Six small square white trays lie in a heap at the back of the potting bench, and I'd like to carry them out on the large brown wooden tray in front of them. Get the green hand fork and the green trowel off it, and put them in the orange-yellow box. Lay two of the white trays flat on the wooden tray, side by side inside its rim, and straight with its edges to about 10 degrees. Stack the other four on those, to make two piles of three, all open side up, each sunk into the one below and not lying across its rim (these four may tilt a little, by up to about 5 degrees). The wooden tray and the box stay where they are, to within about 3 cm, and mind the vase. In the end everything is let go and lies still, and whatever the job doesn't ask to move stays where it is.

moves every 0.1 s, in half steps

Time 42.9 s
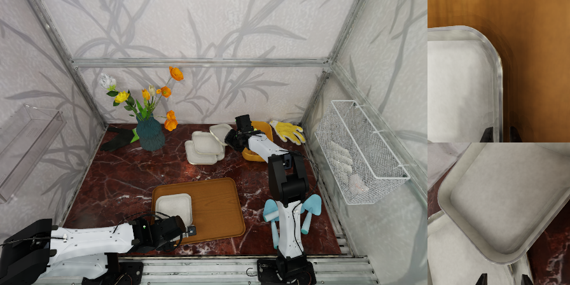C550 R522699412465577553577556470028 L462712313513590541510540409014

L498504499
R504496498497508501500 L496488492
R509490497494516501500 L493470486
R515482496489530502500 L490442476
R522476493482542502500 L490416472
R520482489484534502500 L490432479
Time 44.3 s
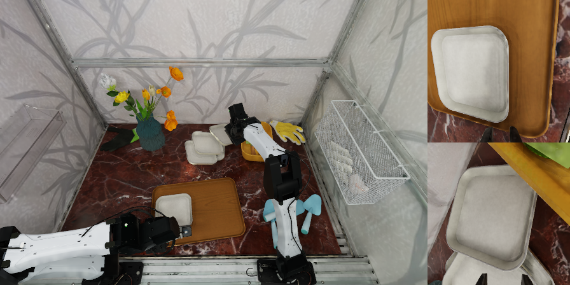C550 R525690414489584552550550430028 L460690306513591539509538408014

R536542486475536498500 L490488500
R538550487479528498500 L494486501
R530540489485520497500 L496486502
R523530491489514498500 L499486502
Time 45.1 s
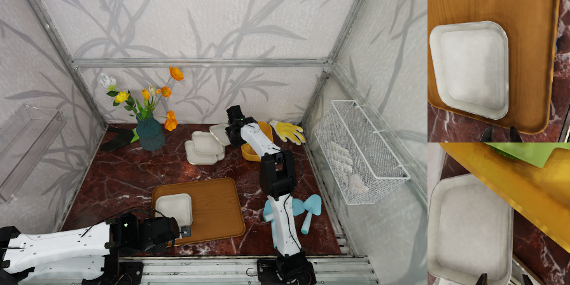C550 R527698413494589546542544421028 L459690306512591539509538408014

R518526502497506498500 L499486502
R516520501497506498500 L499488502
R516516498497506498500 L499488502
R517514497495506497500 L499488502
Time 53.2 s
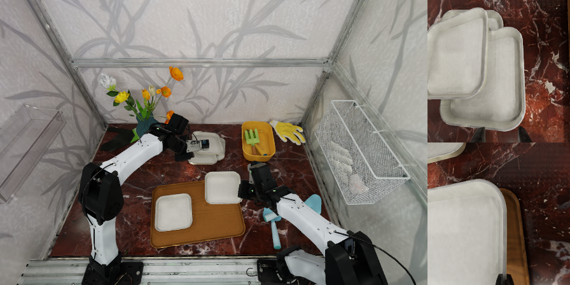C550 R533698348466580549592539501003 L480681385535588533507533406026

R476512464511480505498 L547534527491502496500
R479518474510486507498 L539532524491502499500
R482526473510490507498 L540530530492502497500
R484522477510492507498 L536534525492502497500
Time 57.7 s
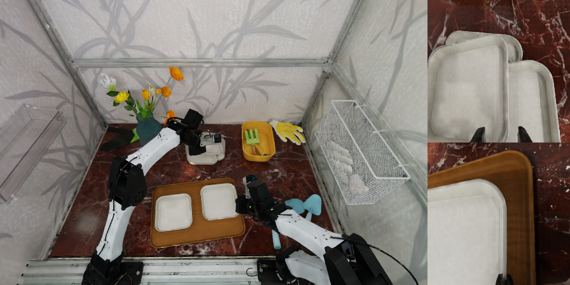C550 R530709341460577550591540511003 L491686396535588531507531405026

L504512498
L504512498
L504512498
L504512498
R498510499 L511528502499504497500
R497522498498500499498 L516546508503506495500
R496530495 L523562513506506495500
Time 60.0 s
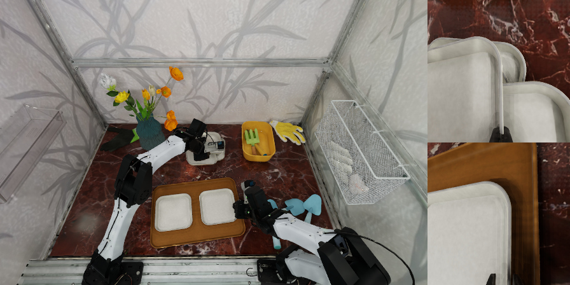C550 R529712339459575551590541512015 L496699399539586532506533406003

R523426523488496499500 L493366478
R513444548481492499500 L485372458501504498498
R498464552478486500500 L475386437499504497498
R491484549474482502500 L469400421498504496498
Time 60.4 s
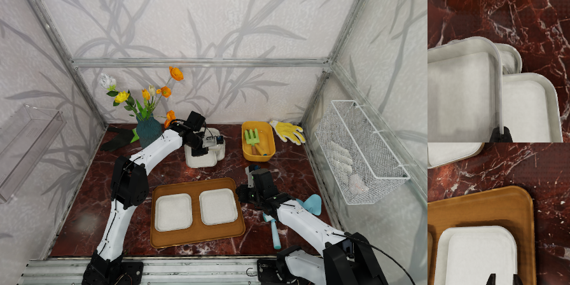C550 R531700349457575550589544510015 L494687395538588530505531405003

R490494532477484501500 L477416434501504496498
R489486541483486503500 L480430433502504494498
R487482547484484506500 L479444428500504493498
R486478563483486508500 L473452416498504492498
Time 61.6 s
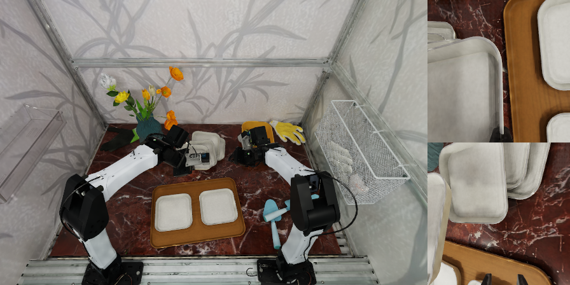C550 R524691383444575534582556513021 L480680362539590521504521402003

R492514550481488506500 L482462437502504489498
R490522544480488508506 L482464437503504488498
R484528545479488510506 L480470433502502489498
R479530563478488511500 L473482416498502492498
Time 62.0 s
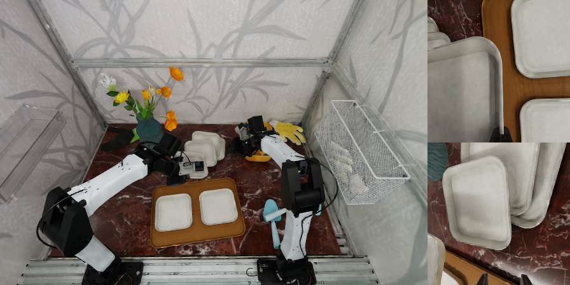C550 R522692395439574529579560513027 L476679351541589519503519402003

R486532541480490508500 L482474437501502491498
R483542522482492505500 L482476437501502491498
R478548507483492503500 L479484432500502493498
R469554517486492503500 L471496415497504493498
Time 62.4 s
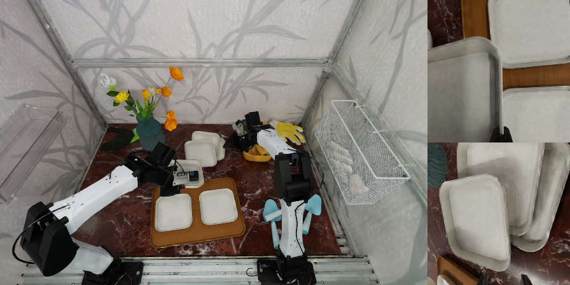C550 R519695402437574525578562512027 L472679341542589517503517402003

R474548514488494504500 L481488436500502493498
R472550502487496501500 L481488436500502493498
R472544498489496502500 L479494432497502493498
R471542504493498503500 L470504416496502495498
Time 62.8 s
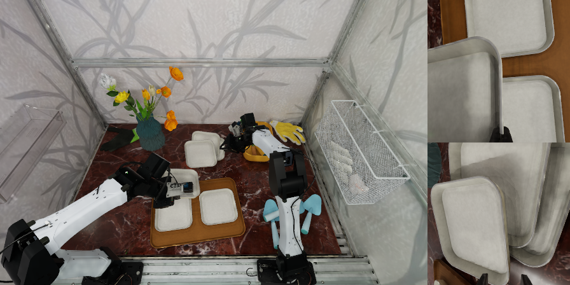C550 R515700403436574523577563512027 L468681331543589515503516401003

R478540504493498503500 L478496437497502493498
R487534501492498502500 L478502437497502493498
R496528499493498500500 L476512435496502495498
R499524497493498500500 L471522425495502494498
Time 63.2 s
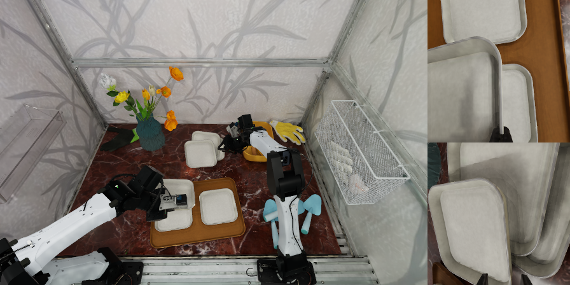C550 R513702404436573523577563512027 L465683322543589513502514401003

R499524497493498500500 L481508446497502493498
R499524497493498500500 L489516466505502489498
R498524496491498499500 L497524479512502486498
R498524496491498499500 L498534482515502486498
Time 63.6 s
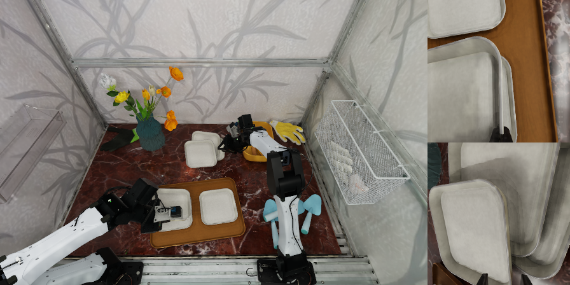C550 R513702404436573523577563513027 L460690313545589512502512401003

R498524496491498499500 L504520491518500484498
R499524494491498499500 L511500505518500484498
R499526494491498499500 L511496512517500485498
R500524493491498499500 L511496515516500487498
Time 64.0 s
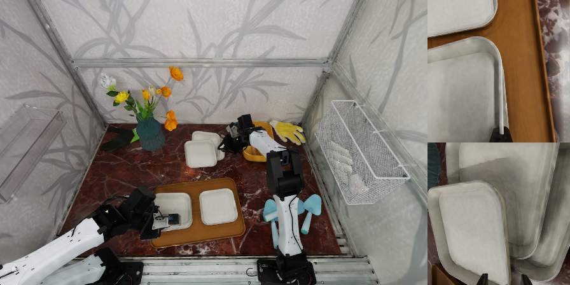C550 R513703405436573523577563512027 L460694311549586515502516401003

R500518493493498500500 L508502513515500489498
R500516493493498500500 L508502510515500489498
R500516493493498500500 L507500512515500489498
R500516493493498500500 L507498512515500489498
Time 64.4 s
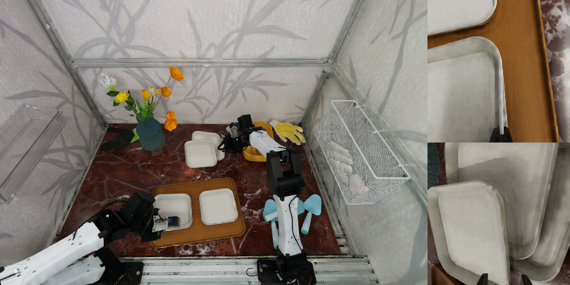C550 R513703405436573523577563512027 L460697311551585517503518402003

R500516493493498500500 L508492513514500490498
R500516493493498500500 L508486513513500492498
R500514493493498500500 L508482513512500493498
R500510493 L507484512512500493498
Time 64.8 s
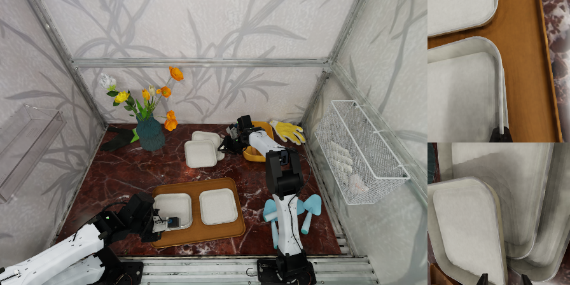C550 R513705404436574521577563511027 L460698311552584518503520402003

R499502494 L506484509511500495498
L505486511511500495498
L503486509509500494498
L503486509509498494498
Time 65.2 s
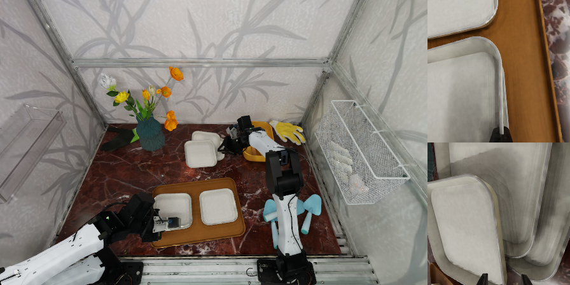C550 R513705404436574520577563510027 L461698311552583519503520402003

L503486509509498494498
L504486508509500494498
L503486509508500496498
L503486509509500497498
L503486509509500497498
L503486509509500497498
L503486509508500496498
L503486509508500496498
L503486509508500496498
L503486509509500497498
L503486509509500497498
L503486509508500496498
L503488509508500496498
L503488509508500496498
L504488508508500496498
L503488507508500496498
L503488507508500496498
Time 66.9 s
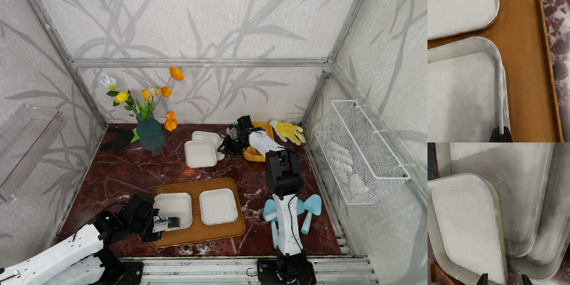C550 R513705403436574519577563511027 L461697312552583519503521402003

L503488507508500496498
L503490507507500497498
L503490507507500497498
L503490507507500497498
L500504510507498500498
L499518512508498503498
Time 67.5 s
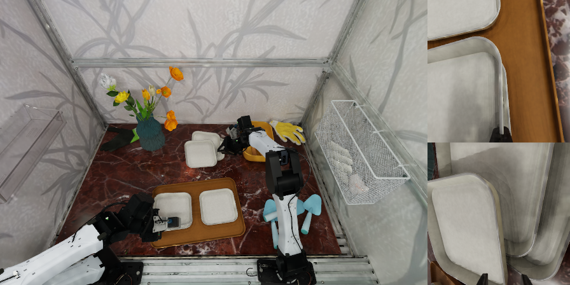C550 R513705403436574519577563511027 L461698312553583520503522402003

L498534513505496506498
L498540513505496506498
L504534519512496501498
L510526524519498494498
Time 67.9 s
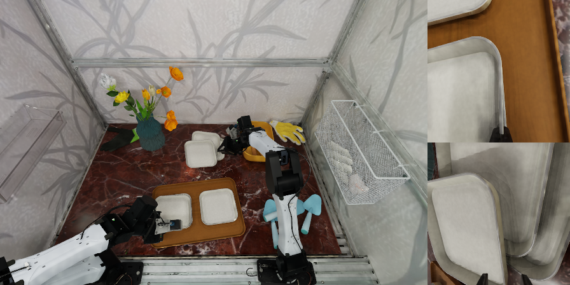C550 R513705403436574519577563511027 L460704312549585520503521402003

L513522523523498484498
L511522520522498481498
L509520516520498482498
L507516514516498484498
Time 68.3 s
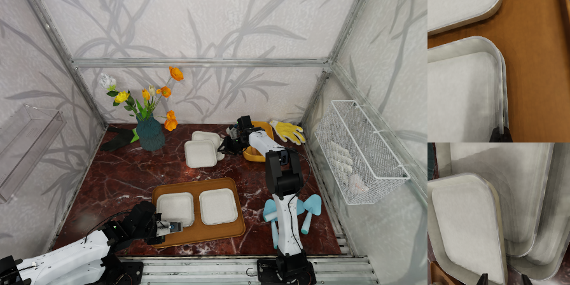C550 R513705403436574519577563511027 L462708315557577529506532405003

L506508509511498488498
L501506506506498495498
L499502502502498497520
L497502501501498498520
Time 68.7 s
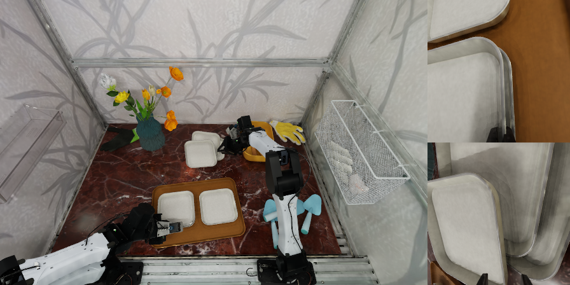C550 R513705403436574519577563511027 L463708316560573533507536407014

L497502501501498498516
L493508495
L492510494
L492510494
R508486491507502497500 L481494489
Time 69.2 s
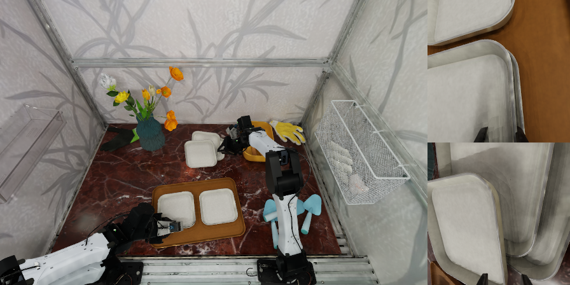C550 R513705403436574519577563511027 L464708316560572534508537407022

R518474481513504495500 L471480483
R535452463526506491500 L459454475495500504500
R547428459539508485500 L459432472
R537432477545508484500 L463418472495504504500
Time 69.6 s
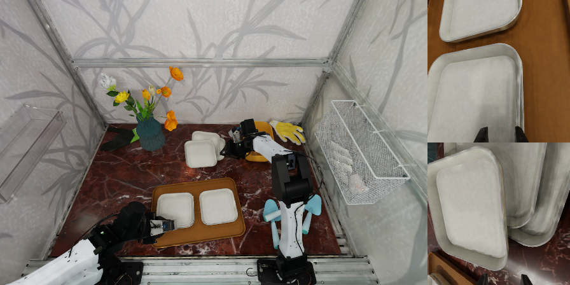C550 R517700395439575526579560514027 L459699315561570537511538408022

R521452497543508486500 L465422469494504505500
R511484512535508488500 L468444466490506510500
R498524518521508490500 L469472464490506510500
R485534521513506492500 L471488468493506507500
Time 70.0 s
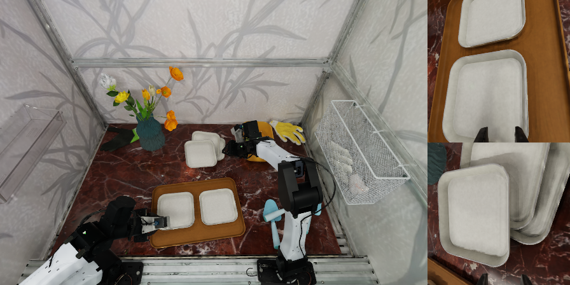C550 R518695396442572538581554521027 L455689313560572536511537408022

R479532527511504495500 L473496472495506504500
R482540526505506496500 L479492478498506503500
R490546522501506496500 L486488481500506500500
R494540520499506497500 L495486487503506499500
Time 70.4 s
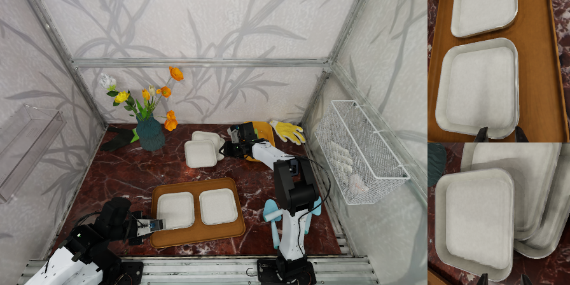C550 R515698398443572540582553523027 L452689310559574533510534407022

R494530520499506497500 L498486489504506498500
R493526522501506498500 L500486493503506499500
R490528522501506498500 L501486496504504498500
R489530519501506498500 L501484496504504498500
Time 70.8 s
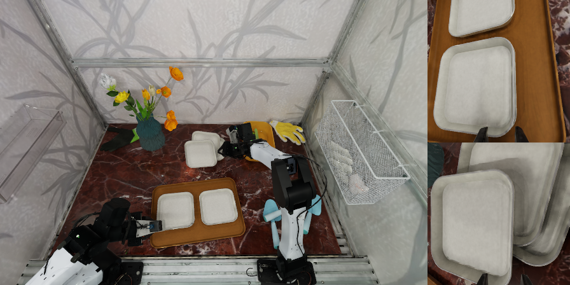C550 R514700399443571540582553523027 L452690310558574533509534406022

R492528519499506497500 L501484498
R496524517499506497500 L501484498
R499518516501506498500 L501484498504504498500
R502518511501506498500 L501484498
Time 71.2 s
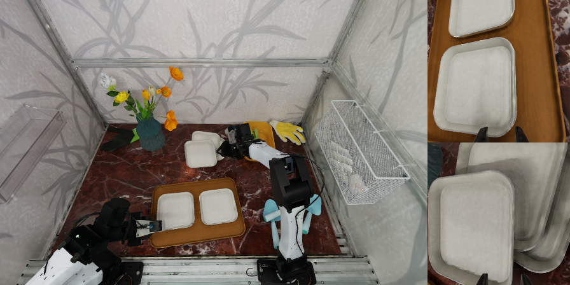C550 R513701400443571540582553523027 L452689310559574533509534406022

R500520510499506497500 L501486498
R502520508499506497500 L501486498
R502522508499506497500 L501486498
R502520508499506497500 L501486498
R502520508499506497500 L499486497
R503522507499506497500 L501486498
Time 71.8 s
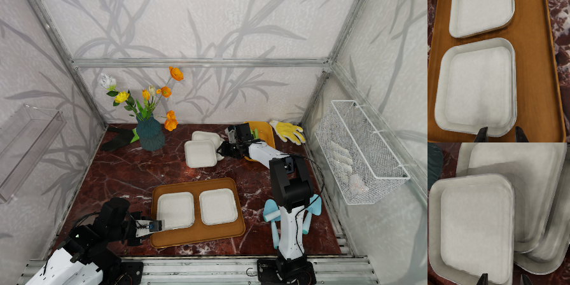C550 R513701401443571541582552523027 L452689310559574533509534406022

R503522507 L501488498
R503522507 L502490497
R501522506 L501492496
R502522504498504496500 L501492496
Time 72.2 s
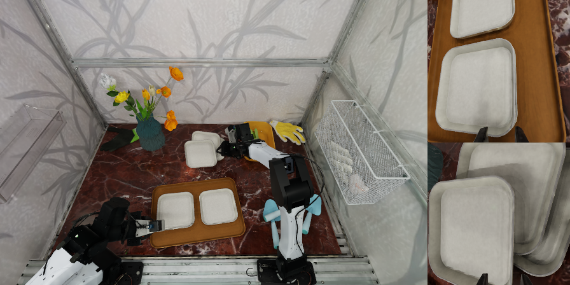C550 R512701401443571542582552523027 L452689310559574533509534406022

R502522504 L501490498
R503522502 L501490498
R503520502 L501490498
R503518502 L501490498
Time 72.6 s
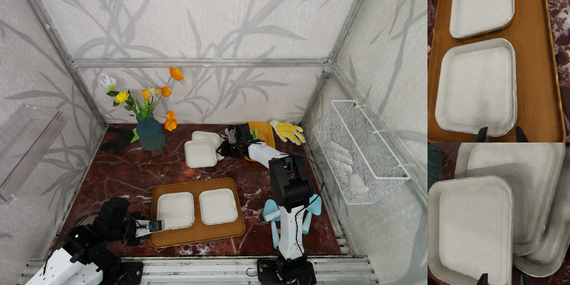C550 R512701401443571542582552523027 L452689310559574533509534406022

R503518502 L501490498
R503518502 L501490498
R503518502 L501492498
R502516501 L501496498
R501510503
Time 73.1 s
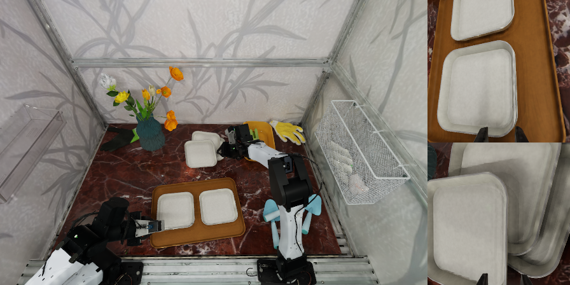C550 R513703401445572541583551522027 L452688310560573533508535407022

R499504502
hold
hold
hold
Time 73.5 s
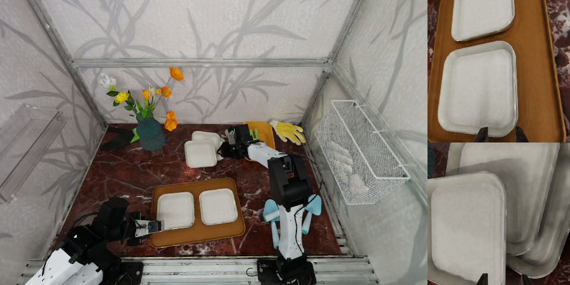C550 R513704401445573541583551522027 L452688310560573533508535407022

hold
hold
R491510506
R484520513
R475530519
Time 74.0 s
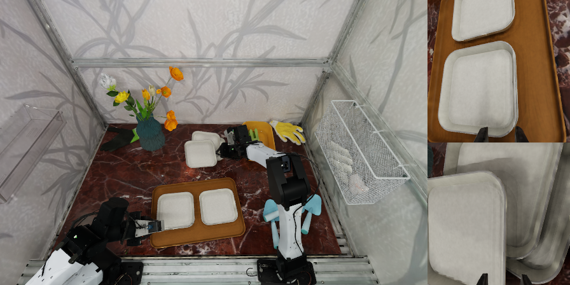C550 R511706402445573541583551521027 L452688310560573533508535407022

R471530524
R473524525
R478516526
R486504520
